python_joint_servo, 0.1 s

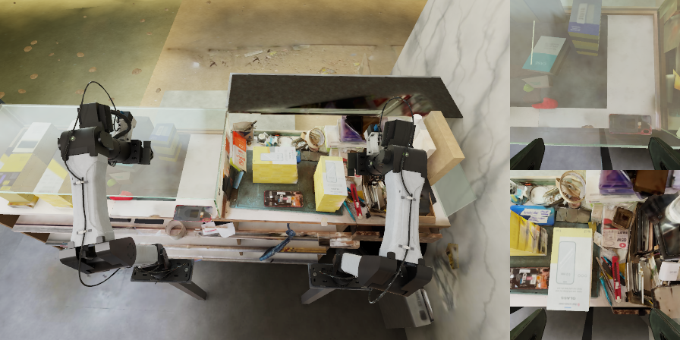R joints -11 71 86 -74 -5 -10, 277 -350 281, 52 -1 -85, 0 -100 2, 92. L joints 13 76 99 -83 6 11, 274 360 314, 50 2 -86, 2 -100 -1, 92. Camera -178 -28 940, 54 2 -84, 3 -100 -1
right.servo_j([-0.197, 1.245, 1.505, -1.293, -0.093, -0.180])
right.gripper.move(0.092)
left.servo_j([0.229, 1.329, 1.729, -1.454, 0.098, 0.187])
left.gripper.move(0.092)

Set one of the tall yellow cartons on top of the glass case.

right.servo_j([-0.138, 0.976, 1.167, -1.018, -0.084, -0.099])
